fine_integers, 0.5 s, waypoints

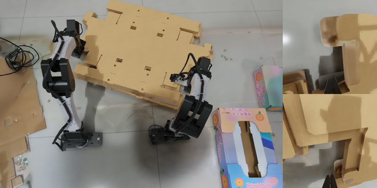R 241 -354 79, 23 -10 -97, 90 -37 25, 0. L 493 247 76, 33 12 -94, 86 -45 24, 0. Camera -146 -32 1007, 36 -6 -93, -7 -100 4
24118,-35361,7897,24290,16294,2014,0,49254,24704,7563,25568,16078,5369,0

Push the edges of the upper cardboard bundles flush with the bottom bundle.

24920,-35562,4204,24220,16267,2098,0,49978,24581,4226,25452,16050,5334,0
